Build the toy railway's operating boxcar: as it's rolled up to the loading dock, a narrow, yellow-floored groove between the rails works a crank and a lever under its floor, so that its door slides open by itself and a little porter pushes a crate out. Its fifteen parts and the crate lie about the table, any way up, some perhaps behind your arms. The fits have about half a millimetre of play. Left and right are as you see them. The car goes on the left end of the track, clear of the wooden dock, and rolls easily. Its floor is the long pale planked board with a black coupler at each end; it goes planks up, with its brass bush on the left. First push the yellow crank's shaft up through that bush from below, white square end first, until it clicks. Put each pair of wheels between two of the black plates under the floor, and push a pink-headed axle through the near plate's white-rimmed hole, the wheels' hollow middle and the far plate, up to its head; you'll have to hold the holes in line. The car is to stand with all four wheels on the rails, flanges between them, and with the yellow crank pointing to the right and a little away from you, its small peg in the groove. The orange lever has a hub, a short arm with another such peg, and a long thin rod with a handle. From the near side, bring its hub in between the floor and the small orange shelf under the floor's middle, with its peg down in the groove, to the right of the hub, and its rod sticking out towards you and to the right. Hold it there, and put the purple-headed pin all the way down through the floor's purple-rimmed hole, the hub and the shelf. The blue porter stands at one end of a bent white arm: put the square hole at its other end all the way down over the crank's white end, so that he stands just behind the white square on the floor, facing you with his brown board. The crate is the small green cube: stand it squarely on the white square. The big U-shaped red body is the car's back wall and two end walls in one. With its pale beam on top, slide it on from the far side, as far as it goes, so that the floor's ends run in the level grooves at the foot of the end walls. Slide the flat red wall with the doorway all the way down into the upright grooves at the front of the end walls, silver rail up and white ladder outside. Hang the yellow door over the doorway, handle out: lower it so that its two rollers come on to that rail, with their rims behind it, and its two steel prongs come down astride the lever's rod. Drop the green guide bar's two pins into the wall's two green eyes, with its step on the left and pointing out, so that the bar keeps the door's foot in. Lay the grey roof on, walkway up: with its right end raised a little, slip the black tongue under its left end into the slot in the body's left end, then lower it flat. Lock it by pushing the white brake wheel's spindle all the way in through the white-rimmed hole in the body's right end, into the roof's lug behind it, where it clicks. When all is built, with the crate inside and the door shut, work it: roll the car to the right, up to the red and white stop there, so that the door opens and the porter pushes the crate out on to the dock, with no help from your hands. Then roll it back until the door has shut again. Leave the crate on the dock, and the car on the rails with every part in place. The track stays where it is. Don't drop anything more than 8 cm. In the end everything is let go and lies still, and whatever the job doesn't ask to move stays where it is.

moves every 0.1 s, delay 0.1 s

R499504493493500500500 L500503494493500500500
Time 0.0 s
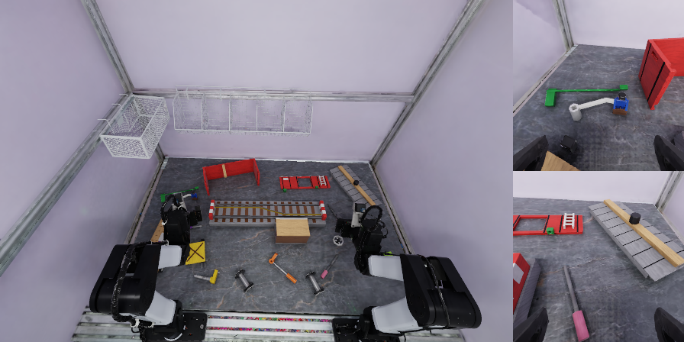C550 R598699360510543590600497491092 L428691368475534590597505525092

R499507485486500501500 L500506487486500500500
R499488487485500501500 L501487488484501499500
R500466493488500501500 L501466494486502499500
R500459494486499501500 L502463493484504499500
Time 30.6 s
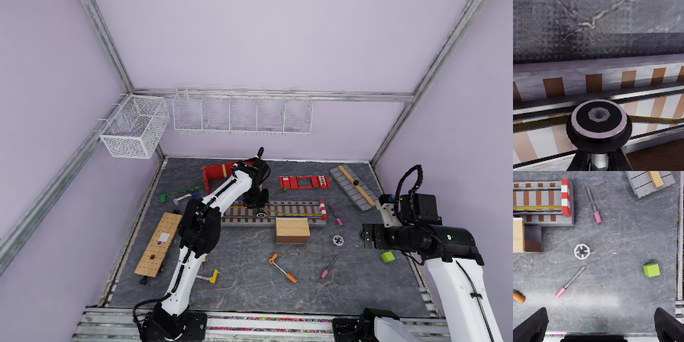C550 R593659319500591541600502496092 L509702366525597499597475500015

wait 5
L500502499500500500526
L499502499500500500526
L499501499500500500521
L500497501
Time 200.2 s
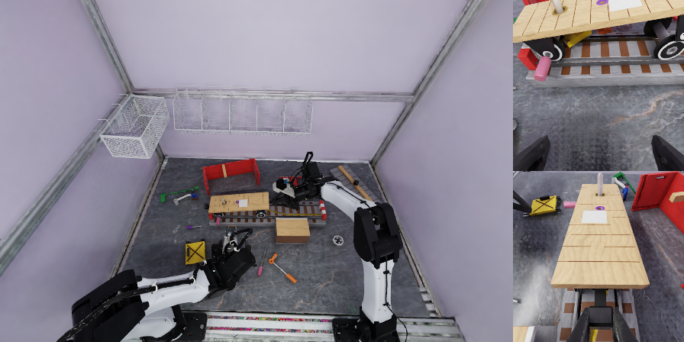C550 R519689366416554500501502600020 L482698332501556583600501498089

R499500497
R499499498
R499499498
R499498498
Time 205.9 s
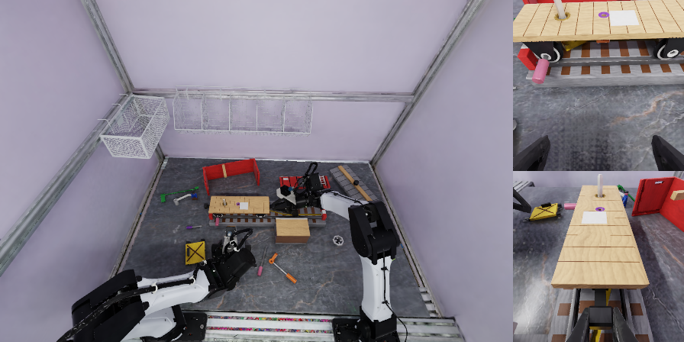C550 R518697366408540500501503600020 L482698332501556583600501498089

R501502500
R501502500
R501502500
hold
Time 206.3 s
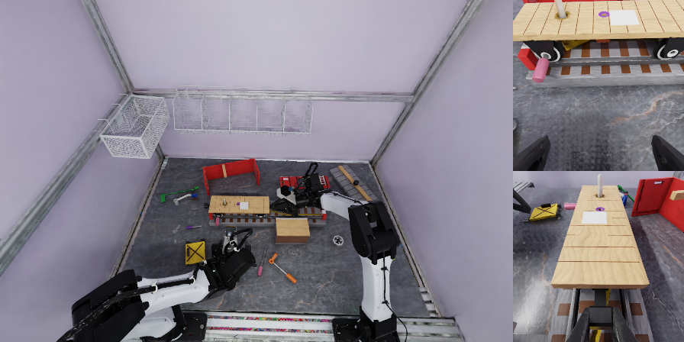C550 R518697366408540500501503600020 L482698332501556583600501498089

hold
hold
hold
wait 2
L494499513501501496461
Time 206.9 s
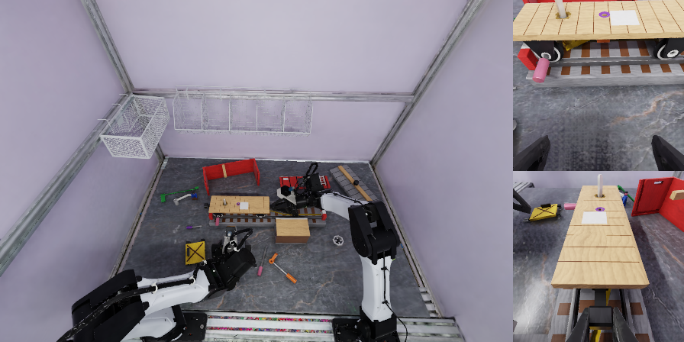C550 R518697366408540500501503600020 L482698332501556583600501498089

L488498526502503491461
L466502532502502495460
L451506530501503500460
L458505519501505504460
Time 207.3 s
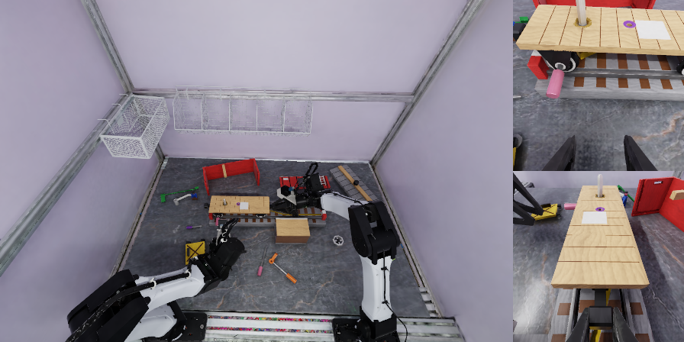C550 R518697366408540500501503600020 L473700339500557582600497502032

L470503511501506505478
L490500504502508503500
L498499501502507502500
L501498500502505500500
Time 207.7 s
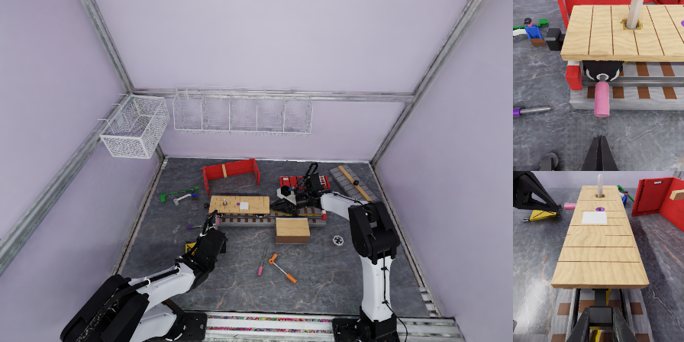C550 R518697366408540500501503600020 L463701344499558582600501501000

L500498500502503500500
L499498500
L498499499
L498499499
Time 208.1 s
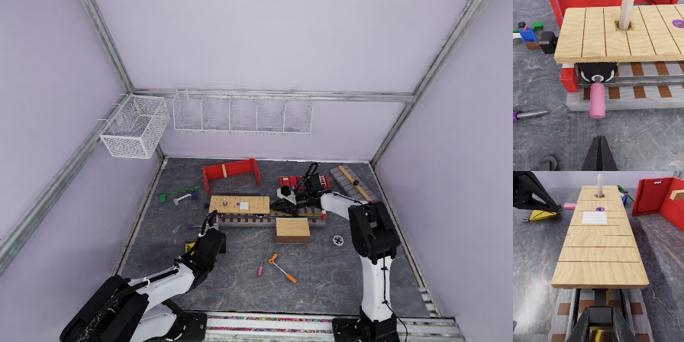C550 R518697366408540500501503600020 L464701344501557582600502498000

hold
hold
hold
hold
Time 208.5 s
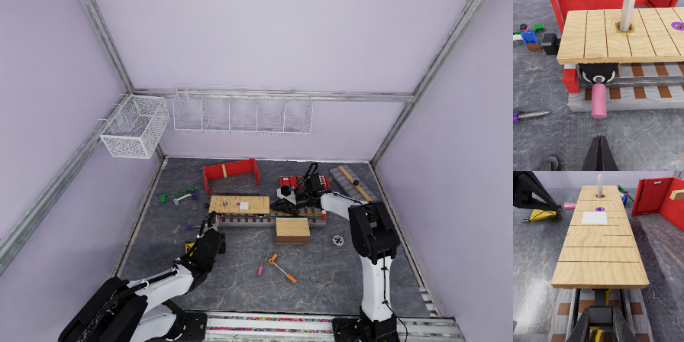C550 R518697366408540500501503600020 L464701344502556583600501497000

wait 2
L500500505500499500500
L500499511501499499500
L500499513
L502497515
L504493516
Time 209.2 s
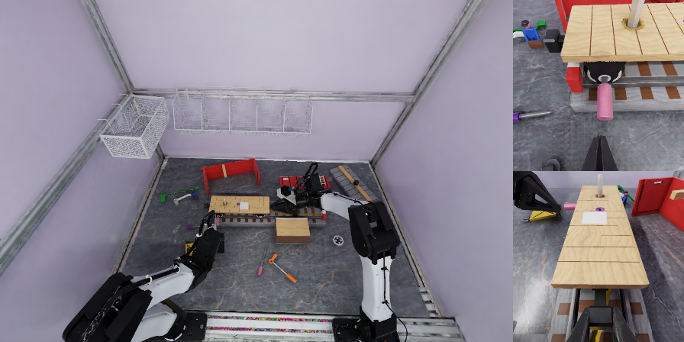C550 R518697366408540500501503600020 L462703345500557582600502499000

L505492518
L504494516
L504495515501500500500
L504495512
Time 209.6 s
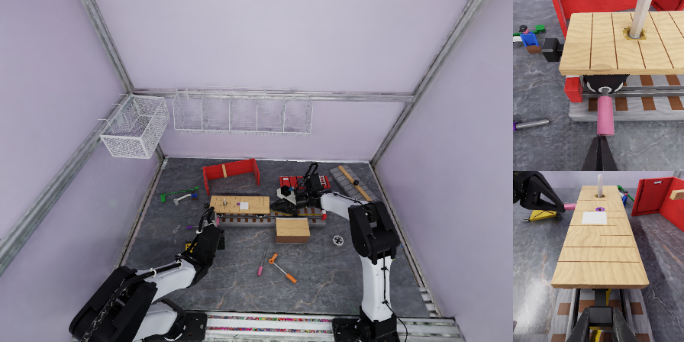C550 R518697366408540500501503600020 L462702348500557582600501499000

L504494510
L503496508
L503496507
L503496507
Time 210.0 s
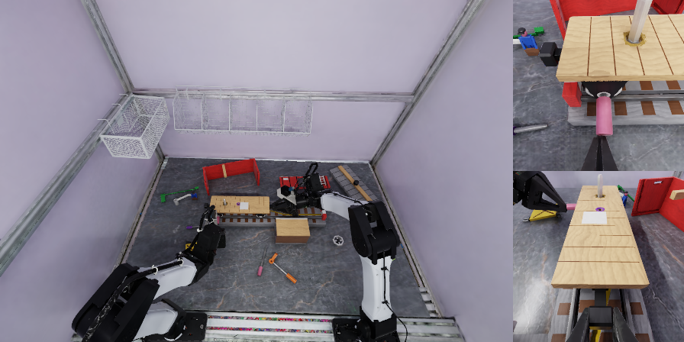C550 R518697366408540500501503600020 L463702349500557582600501499000

L503495507
L503496506
L501498503
L501498503
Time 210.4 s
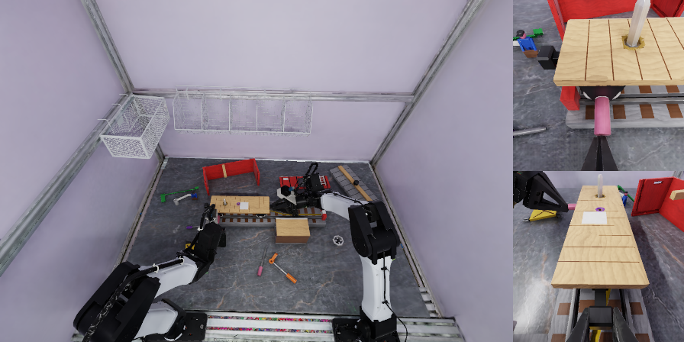C550 R519697366408540500501503600020 L463702350500557582600501499000

L501497503
L501497503
L500499493499500500500
L499502482498500501500
L499499477
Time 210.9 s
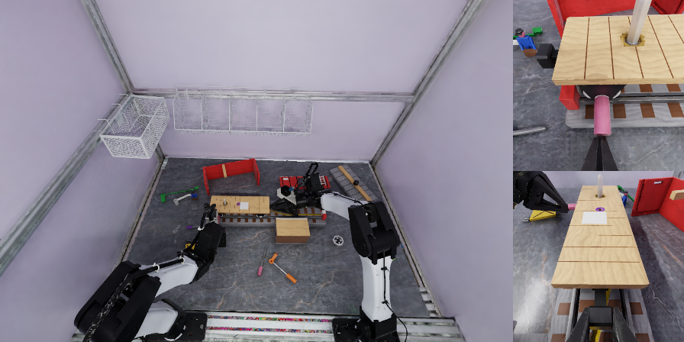C550 R519697366408540500501503600020 L463701350500557582600501498000

L497500472497499502500
L495506471494498503500
L494511472492498503500
L502519468487499505514
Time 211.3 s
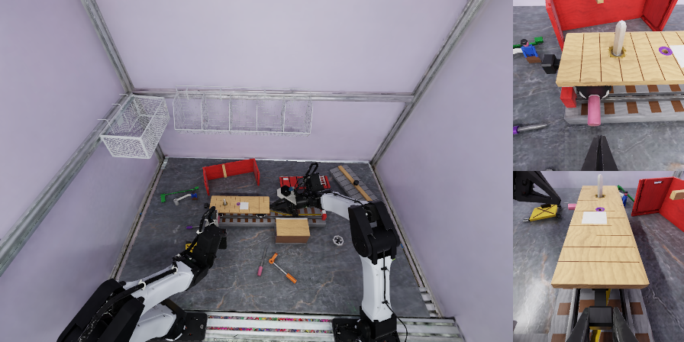C550 R519697366408540500501503600020 L465696346503554584600500497000

L511523465483500506508
L531518459481502505515
L544509457483502503508
L550507449485502502519
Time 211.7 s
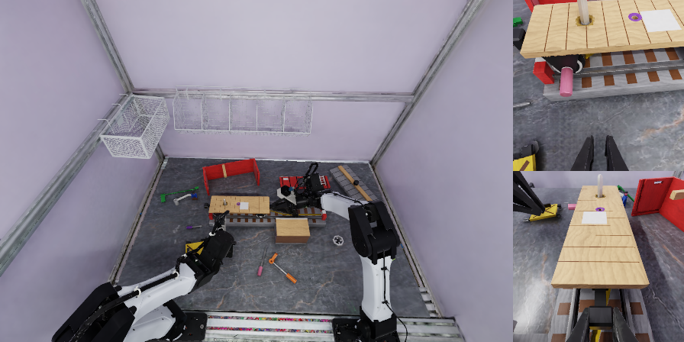C550 R519697366408540500501503600020 L475698337508564577599501489014

L545510442486501504513
L537516437489499505519
L533517436492498506513
L522519441496497505508
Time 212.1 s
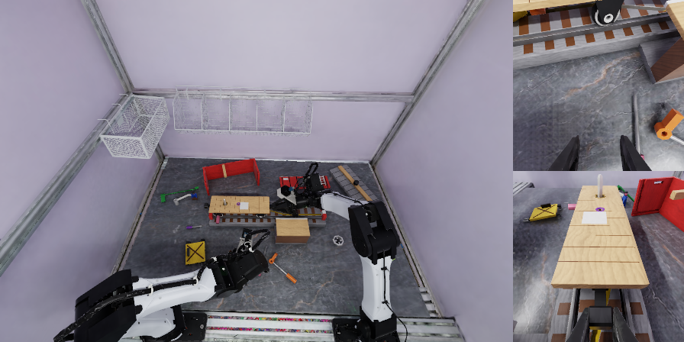C550 R519697366408540500501503600020 L499698319518572567597498476038

L514518449499497505500
L500515465502495504500
L494511478503495504500
L488506491503494504500
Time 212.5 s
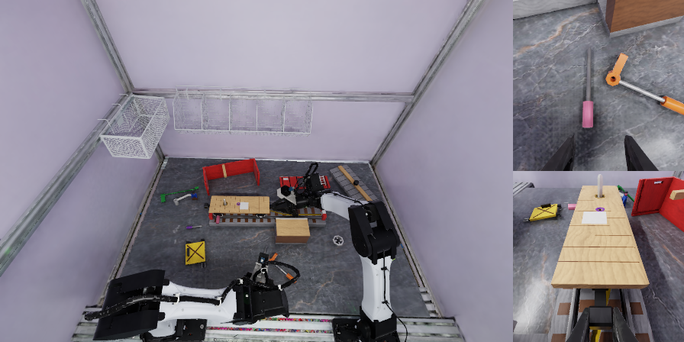C550 R519697366408540500501503600020 L509703301520575563596497472042

L486503498503495504500
L484502502504496505500
L484502501504497505500
L484503501503498506500
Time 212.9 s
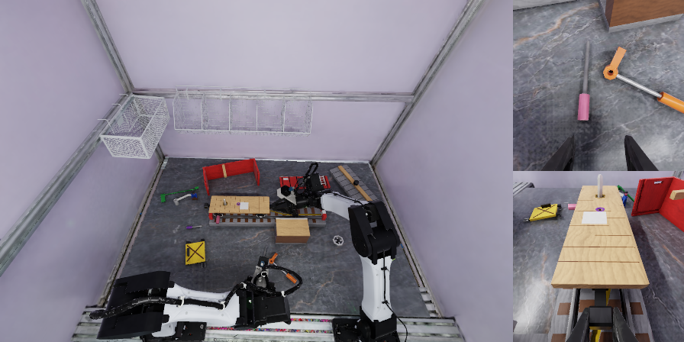C550 R519697366408540500501503600020 L509704300520575563597496475042

L484503501503498506500
L485503500503498506500
L488503500502499505500
L491504500501500504500
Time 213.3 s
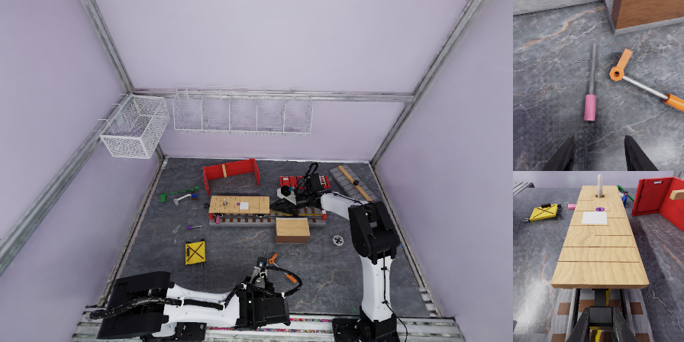C550 R519697366408540500501503600020 L507703300517574565597498477042

L493503500
L496502500
hold
hold
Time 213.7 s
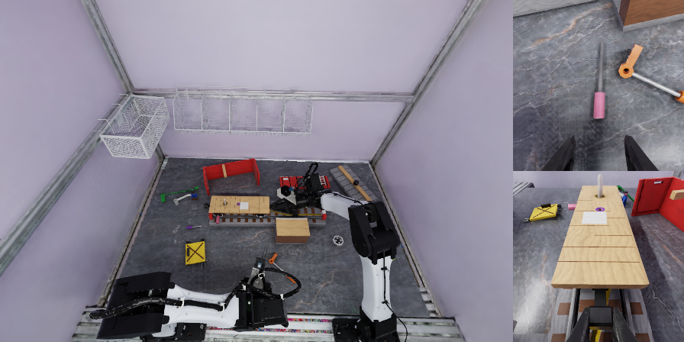C550 R519697366408540500501503600020 L505704300514574566597502477042

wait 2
L509502505500502495505
L516504510500503491505
L514509515500504493500
L512512518500505495500
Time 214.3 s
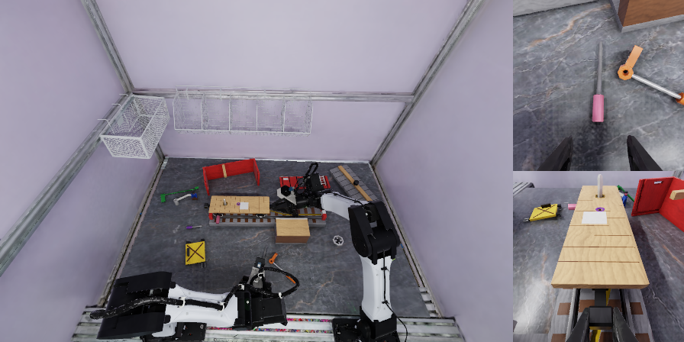C550 R519697366408540500501503600020 L506705302517573567597500476047

L510517517499505498500
L509521515498505500500
L508518510497504501500
L506515506497504502500
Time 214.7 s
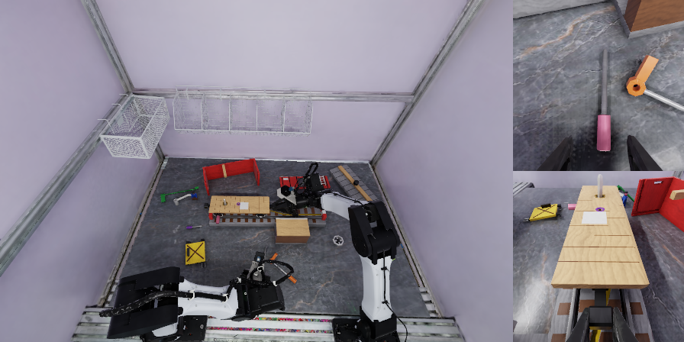C550 R519697366408540500501503600020 L505711308516572567597501475047

L506509502497504500500
L506506500497503499500
L506504499497502499500
L506504499497502499500
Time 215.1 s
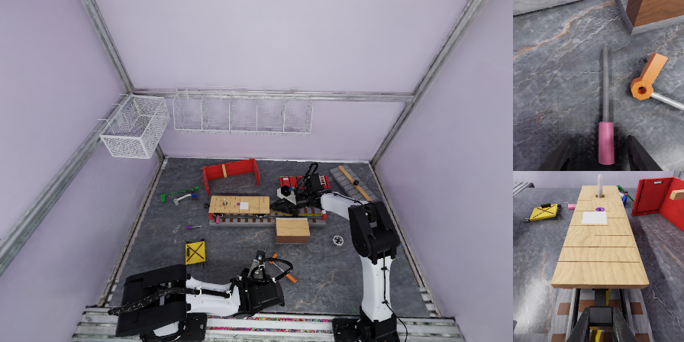C550 R519697366408540500501503600020 L506712309516573567596503473047

L505504499497502499500
L505504499497502499500
L505503499
L504502499
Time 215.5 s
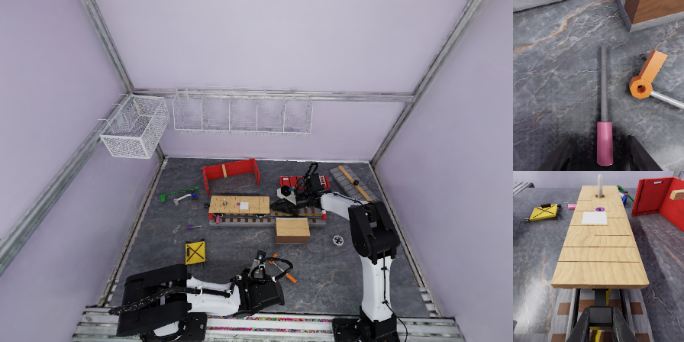C550 R519697366408540500501503600020 L506713309517574565596502472047

L504500500
L503499501
L502499501
L501499501
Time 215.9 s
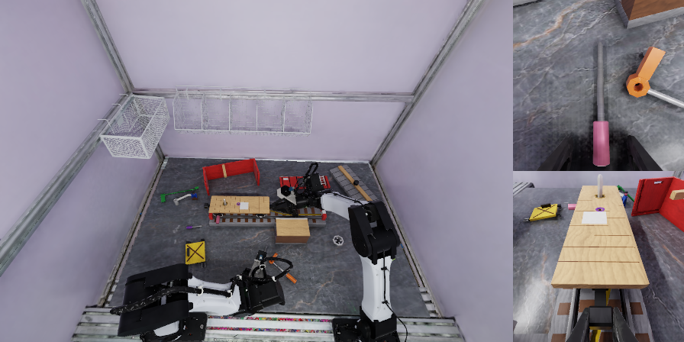C550 R519697366408540500501503600020 L507714309518575564596501472047

hold
L501498501
hold
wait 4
L499500500501499500460
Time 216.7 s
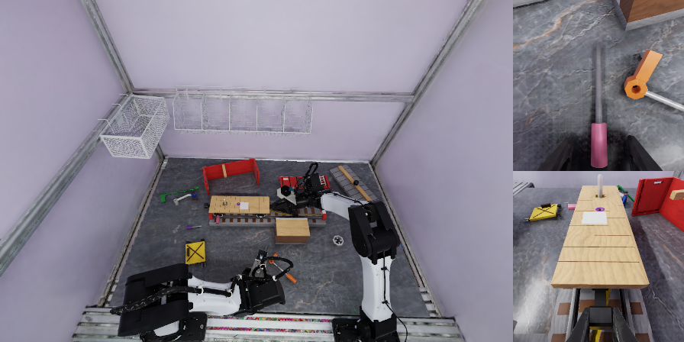C550 R519697366408540500501503600020 L507713309518574564596501472047

L499500500501499500460
L499500500500499500473
L499500500500500500488
L499500500501500500488
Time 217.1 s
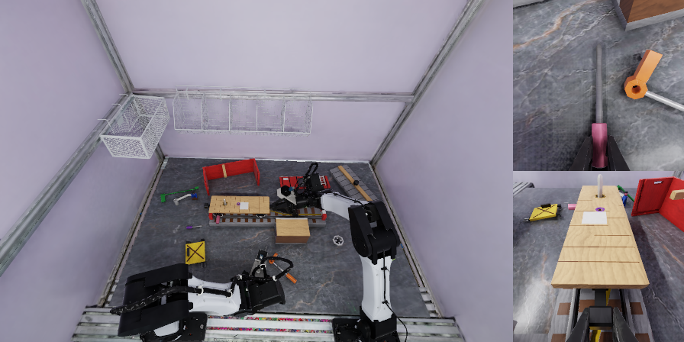C550 R519697366408540500501503600020 L507713309518574564596501472012

L500500500501500500488
L496490498500500502490
L492479497499501504490
L496473498499500502490
L503470500500500497490
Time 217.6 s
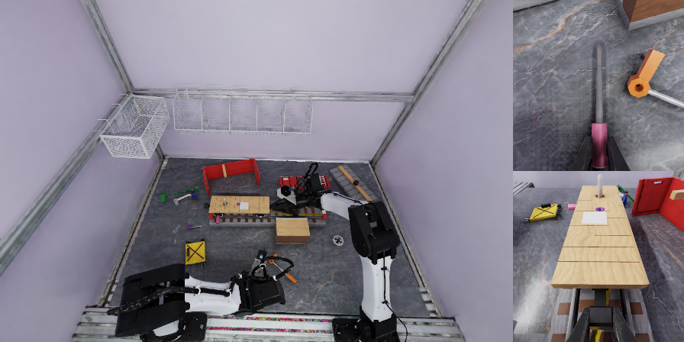C550 R519697366408540500501503600020 L506711309516575564596503471013

L504481500
L501491499
L499496499
L501495499
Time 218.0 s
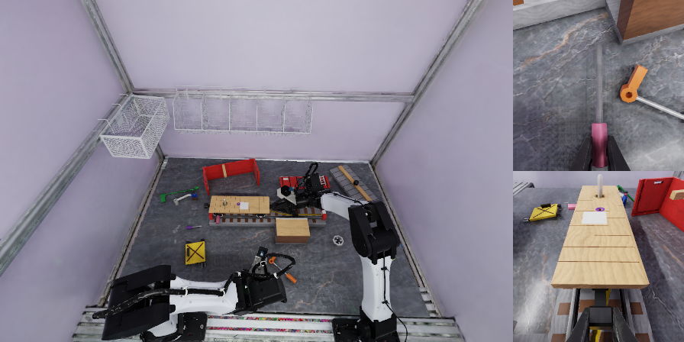C550 R519697366408540500501503600020 L507706309517575564596502471013

L502495500
L503495500
L503495500
L503496500
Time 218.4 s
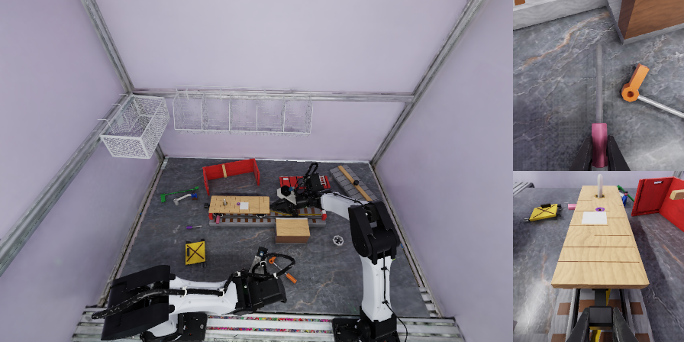C550 R519697366408540500501503600020 L506706309517575564596502471013

L502497500
L502499500
hold
hold
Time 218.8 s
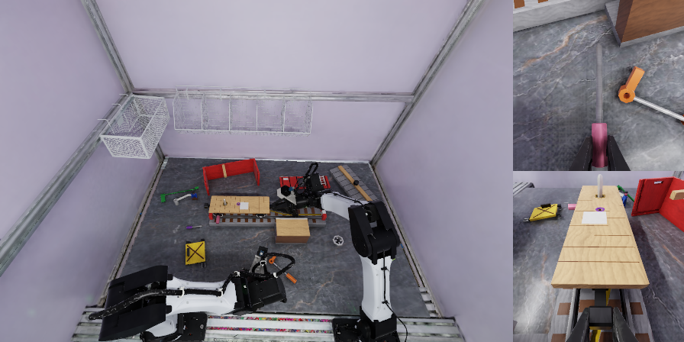C550 R519697366408540500501503600020 L507705309518575564596501471013

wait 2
L502491507499497497490
L505482515498494493490
L510472535500488484490
L514467551502483476490
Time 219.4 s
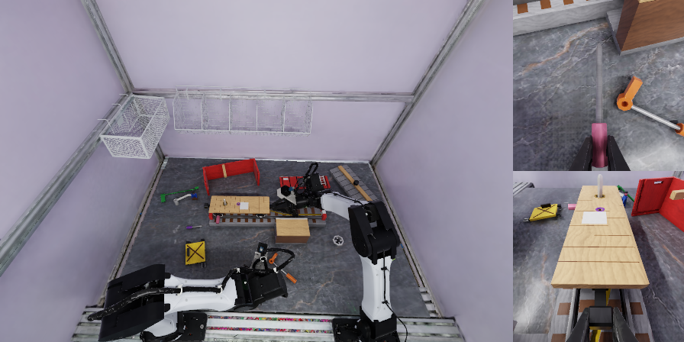C550 R519697366408540500501503600020 L508702312519575564597496476013

L506483551503482479490
L500499545502484483490
L496513527500490491490
L494520516498493496490
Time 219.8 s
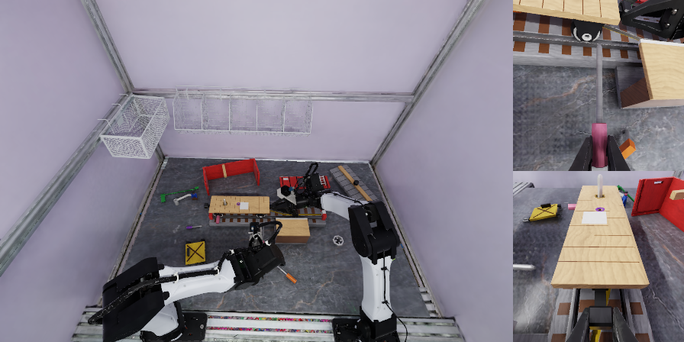C550 R519697366408540500501503600020 L509696329519570569597476497013

L497516505499497499490
L498513501
L498512498
L497511498
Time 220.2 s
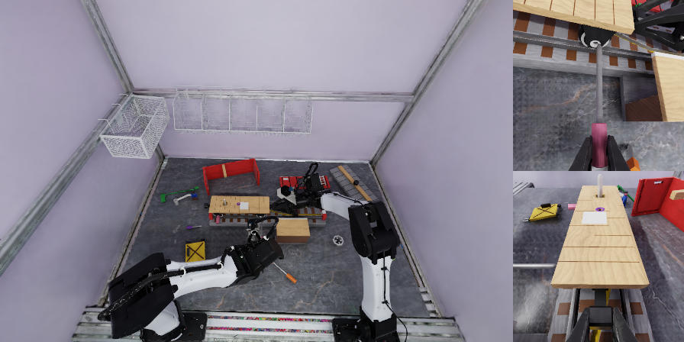C550 R519697366408540500501503600020 L509697331519569569597474500013

L497512498
L497512498
L497510498
L499506499
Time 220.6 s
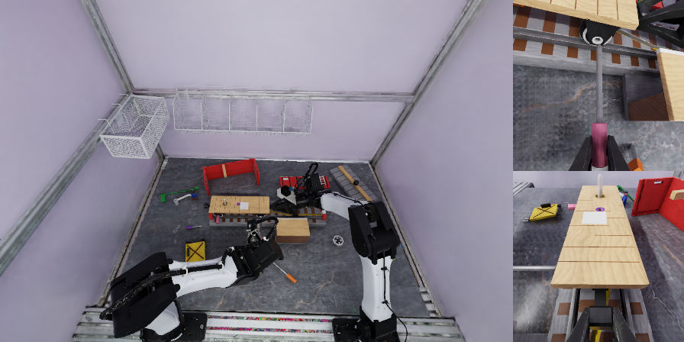C550 R519697366408540500501503600020 L508699331518570569597475500013

hold
hold
hold
hold
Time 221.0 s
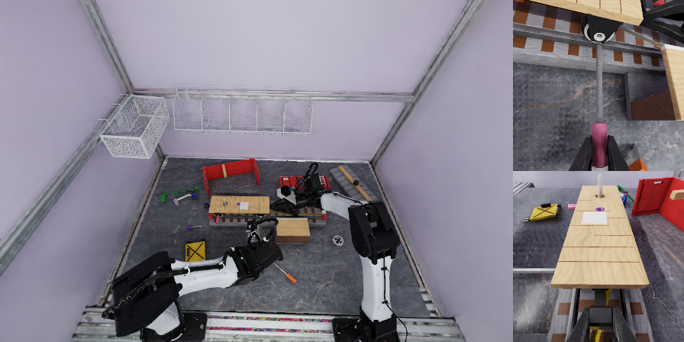C550 R519697366408540500501503600020 L508700331518570569597475500013

hold
L499500503501501500490
L499500508502501500490
L499500507
L500499506
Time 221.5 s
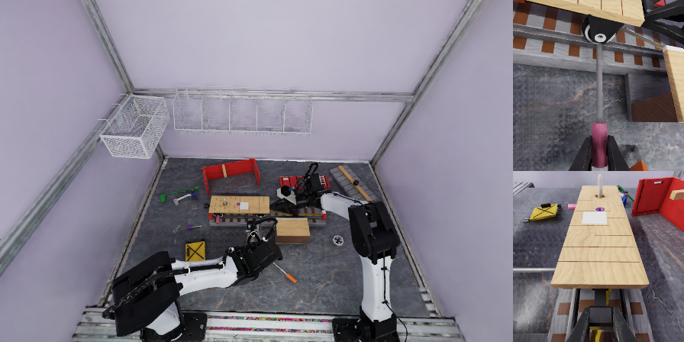C550 R519697366408540500501503600020 L508700332518569570597475500013

L501499502
hold
hold
hold
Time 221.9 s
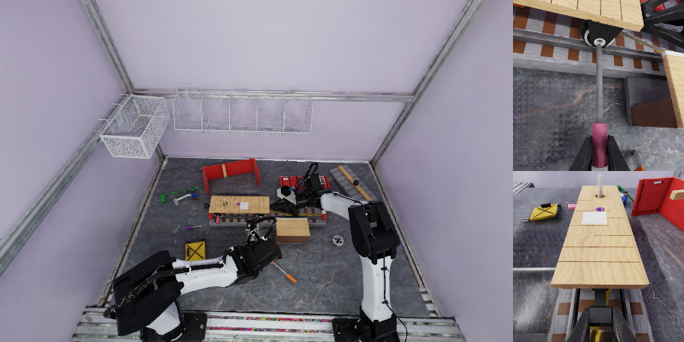C550 R519697366408540500501503600020 L508700332519569570597474499013

L500499501
hold
hold
hold
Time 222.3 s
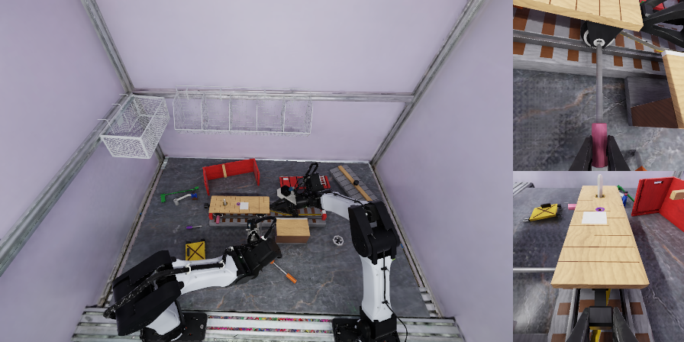C550 R519697366408540500501503600020 L508700333519569570597475499013

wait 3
L501498500
L501498500
L501498500
hold
hold
L501498500
L501498500
L501498500
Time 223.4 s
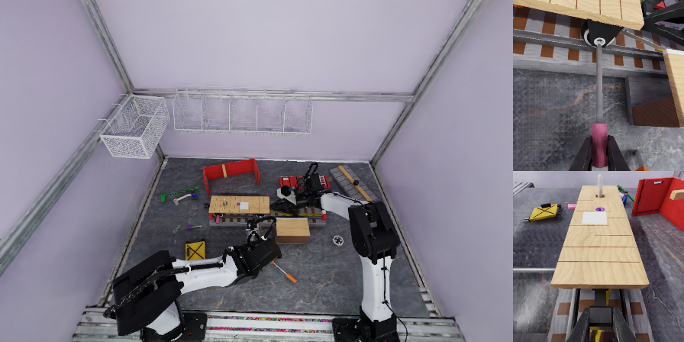C550 R519697366408540500501503600020 L508700332518569570597476499013

L502498500
L502498500
L502497500
L501498500
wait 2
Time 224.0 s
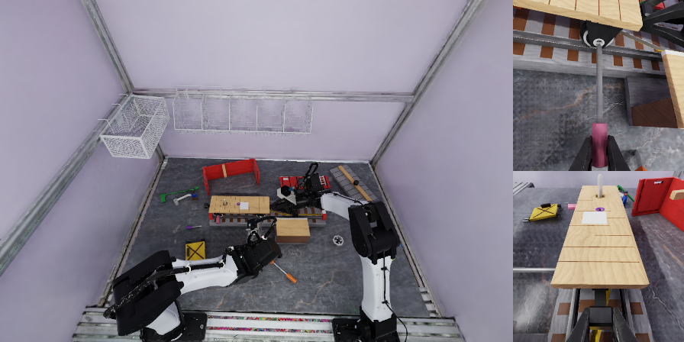C550 R519697366408540500501503600020 L508700333519569570597475499013

hold
L500499503
L500500505
L501500507
L500500508
L499502509
L499503509
L499503509
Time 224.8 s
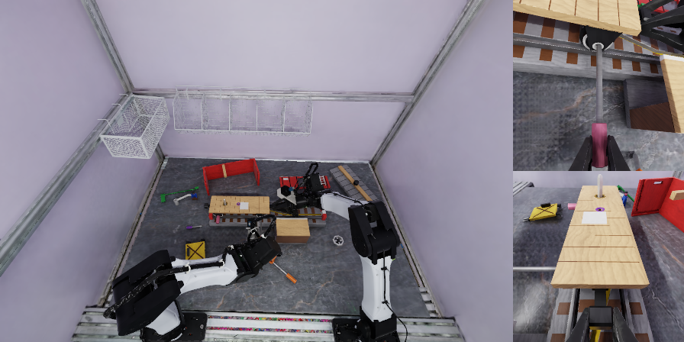C550 R519697366408540500501502600020 L508699333519569570597475499013

L500502508
L501500507
L501500506
L501500506
L501500506
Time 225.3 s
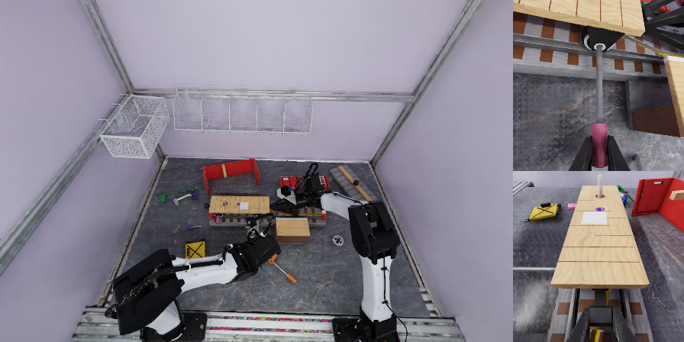C550 R519697366408540500501502600020 L508700334519570569597475499013

L501500505
L500500504
hold
hold
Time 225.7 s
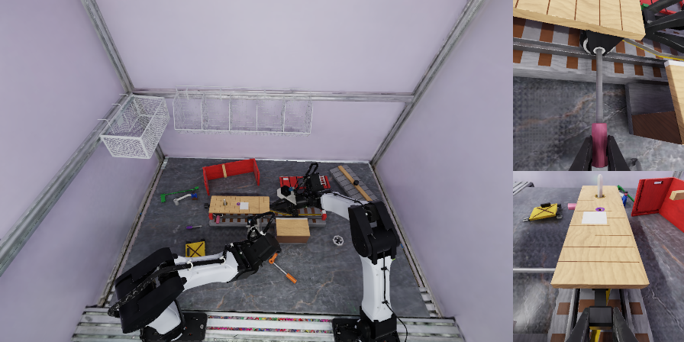C550 R519697366408540500501502600020 L508700336519569570597475499013

hold
hold
L501499507
L502499515501500499490
L501499521
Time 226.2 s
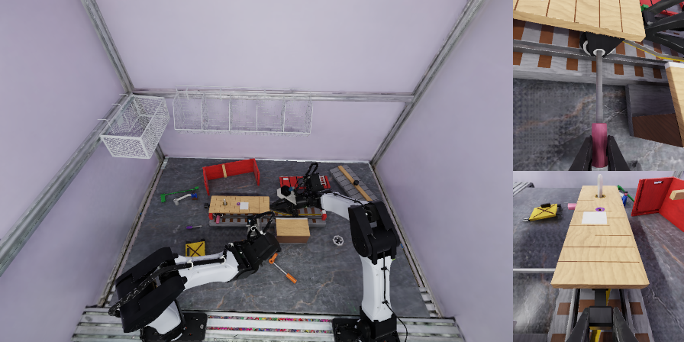C550 R519697366408540500501503600020 L508700337519569570597475499013

L501499523
L501498522
L501499522
L500499522
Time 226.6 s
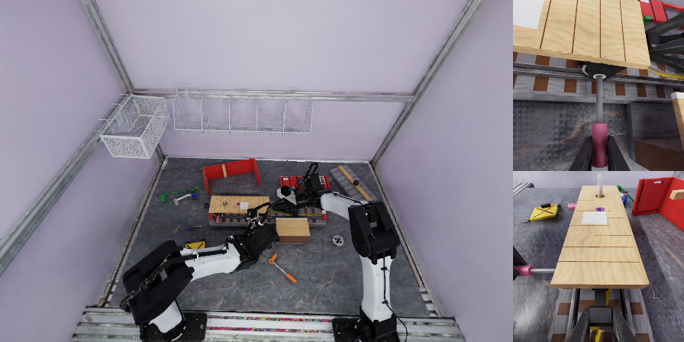C550 R519697366408540500501503600020 L508700344518568571597475499013

L500499522
L500499517
L501500513
L501500509
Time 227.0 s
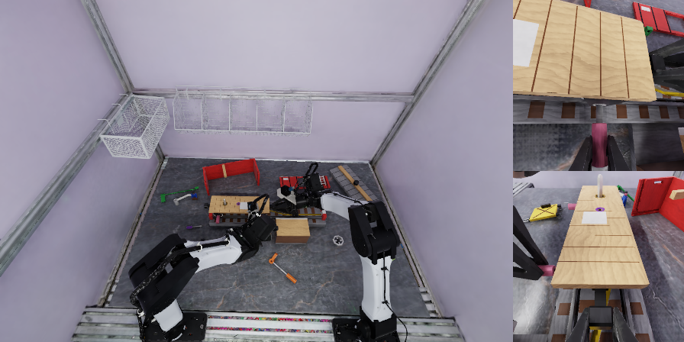C550 R518697366408540500501503600020 L508700351519568571597475499013

L501500509
L501500508500500500490
L500500508
L500499506
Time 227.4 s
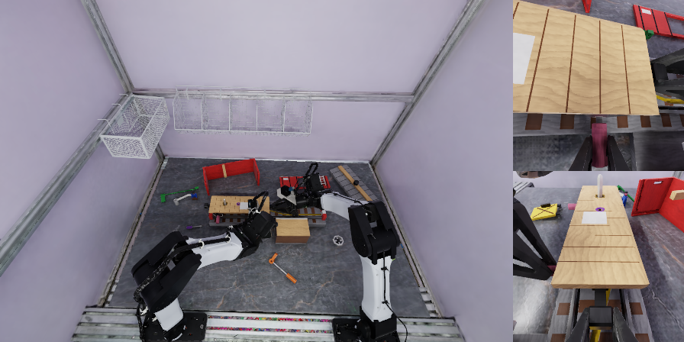C550 R519697366408540500501502600020 L508700353518568571597475499013

L500499505
L500499505
L500499505
L500499505
L500499505
L500499504
